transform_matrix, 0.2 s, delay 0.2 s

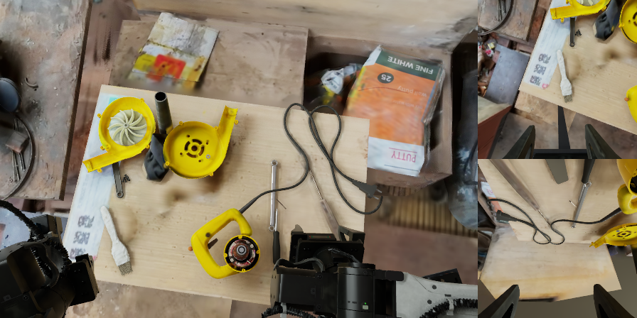R 176 -98 210, 58 -13 -80, 24 97 2, 74. L 218 332 222, 43 0 -90, 0 -100 0, 51. Camera 136 59 962, 26 -6 -96, -23 -97 0
right matrix: -0.776 0.245 0.581 0.176 0.210 0.969 -0.127 -0.098 -0.595 0.023 -0.804 0.210; gripper: 0.074
left matrix: 0.904 0.001 0.427 0.218 0.002 -1.000 -0.001 0.332 0.427 0.001 -0.904 0.222; gripper: 0.051

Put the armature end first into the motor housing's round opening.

right matrix: -0.790 0.254 0.558 0.177 0.220 0.967 -0.128 -0.136 -0.572 0.022 -0.820 0.214; gripper: 0.075
left matrix: 0.905 0.002 0.426 0.218 0.002 -1.000 0.000 0.332 0.426 0.001 -0.905 0.222
